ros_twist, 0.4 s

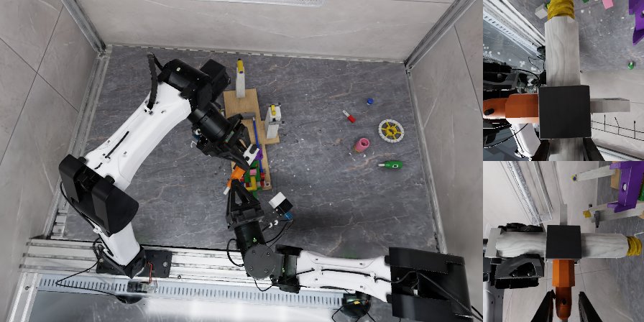R 180 35 218, 94 34 -2, -8 18 -98, 25. L 242 12 247, -43 -69 -58, 89 -43 -14, 26. Camera 23 20 829, 34 1 -94, 6 -100 1

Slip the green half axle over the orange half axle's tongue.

right_twist: {linear: {x: -0.008, y: -0.105, z: 0.041}, angular: {x: -0.02, y: 0.02, z: -0.05}}
right_gripper: {position: 0.044}
left_twist: {linear: {x: 0.000, y: 0.000, z: 0.000}, angular: {x: 0.00, y: 0.00, z: 0.00}}
left_gripper: {position: 0.012}
